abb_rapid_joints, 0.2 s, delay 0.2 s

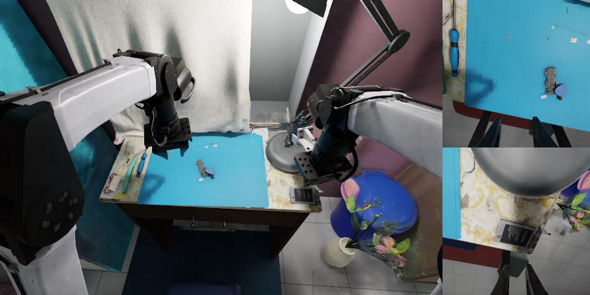R joints 7 106 78 -61 0 -10, 336 -189 79, 0 0 -100, 29 -96 0, 19. L joints -13 117 98 -71 -2 -29, 384 150 103, 0 4 -100, 28 -96 -3, 36. Camera 62 -7 570, 59 7 -80, 7 -100 -3
T_ROB_R: MoveAbsJ [6.9,106.3,77.5,-61.2,0.4,-10.0], vmax, fine, tool0;
T_ROB_R: g_MoveTo 19.4;
T_ROB_L: MoveAbsJ [-12.7,117.5,98.4,-71.2,-1.9,-29.1], vmax, fine, tool0;
T_ROB_L: g_MoveTo 36.1;

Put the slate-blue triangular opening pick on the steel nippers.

T_ROB_L: MoveAbsJ [-24.2,134.7,125.5,-86.5,-5.2,-57.3], vmax, fine, tool0;
T_ROB_L: g_MoveTo 38.0;
